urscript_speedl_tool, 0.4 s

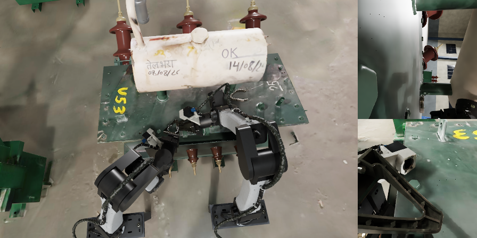R -10 772 287, -93 35 -9, -7 8 99, 17. L -26 786 289, 27 16 95, 4 -99 15, 76. Camera 803, -1 92 38, 100 1 0

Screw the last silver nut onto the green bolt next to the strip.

speedl(in_tool([0.005, 0.000, -0.002, -0.01, 0.00, -0.01]), a=5) # right
rq_move(255) # right
speedl(in_tool([-0.008, 0.000, 0.007, -0.01, 0.00, -0.01]), a=5) # left
rq_move(47) # left
